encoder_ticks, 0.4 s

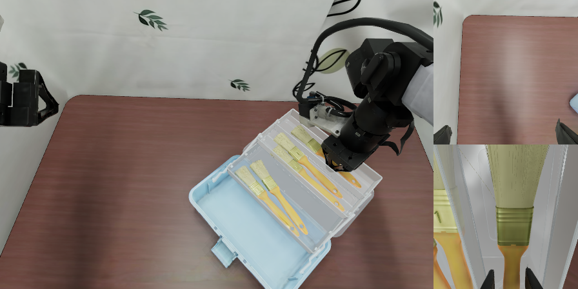R joints 2 98 80 -73 1 -40, 304 -222 112, -1 0 -100, 67 -75 0, 25. L joints 13 78 98 -84 6 11, 277 281 297, 46 1 -89, 3 -100 0, 92. Camera 74 3 573, 49 2 -87, 4 -100 0
2070,3166,2955,1223,2056,1596,25,2198,2931,3163,1095,2113,2168,92

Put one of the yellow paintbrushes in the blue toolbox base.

2070,3165,3004,1178,2058,1596,0,2198,2931,3163,1095,2113,2168,92
